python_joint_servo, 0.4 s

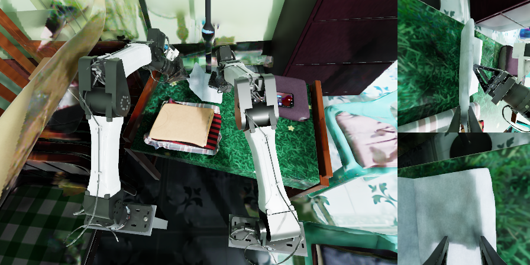R joints 15 157 128 -31 -6 26, 605 -42 26, 46 23 -86, -10 -94 -31, 39. L joints -4 143 118 -39 33 -22, 567 89 119, 34 -57 -75, 5 -78 62, 9. Camera -17 -60 686, 48 10 -87, 11 -99 -5
right.servo_j([0.255, 2.747, 2.241, -0.533, -0.106, 0.462])
right.gripper.move(0.039)
left.servo_j([-0.073, 2.493, 2.059, -0.674, 0.583, -0.389])
left.gripper.move(0.009)

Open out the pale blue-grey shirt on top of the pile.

right.servo_j([0.241, 2.724, 2.250, -0.558, -0.137, 0.454])
right.gripper.move(0.040)
left.servo_j([-0.075, 2.488, 2.052, -0.675, 0.579, -0.395])
left.gripper.move(0.000)
